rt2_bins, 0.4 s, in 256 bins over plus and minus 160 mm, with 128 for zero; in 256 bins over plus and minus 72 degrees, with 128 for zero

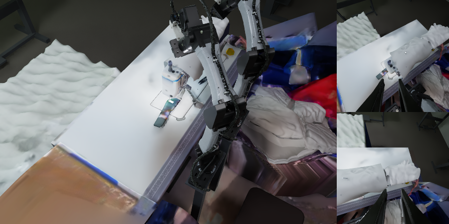R 243 -335 391, 61 -31 -73, -18 -95 25, 30. L 259 -63 378, 54 -39 -75, -55 -84 4, 30. Camera -152 687 1097, 32 -52 -79, -85 -52 0

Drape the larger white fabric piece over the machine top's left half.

0 128 128 128 128 128 128 173 128 128 128 128 128 128 172
